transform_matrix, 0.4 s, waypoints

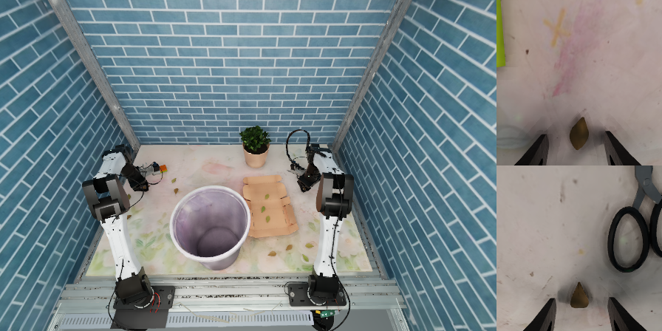R 456 -355 18, 2 -1 -100, 65 -76 2, 49. L 470 447 14, 10 -11 -99, -83 -56 -2, 51. Camera -125 -45 883, 64 -2 -77, -1 -100 2
right matrix: 0.762 0.648 0.017 0.456 0.648 -0.762 -0.008 -0.355 0.008 0.017 -1.000 0.018; gripper: 0.049
left matrix: 0.548 -0.831 0.097 0.470 -0.823 -0.556 -0.113 0.447 0.147 -0.018 -0.989 0.014; gripper: 0.051

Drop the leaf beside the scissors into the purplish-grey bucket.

right matrix: 0.762 0.648 -0.002 0.453 0.648 -0.762 -0.008 -0.353 -0.006 0.005 -1.000 0.006
left matrix: 0.562 -0.822 0.093 0.470 -0.813 -0.570 -0.119 0.445 0.151 -0.009 -0.989 0.006
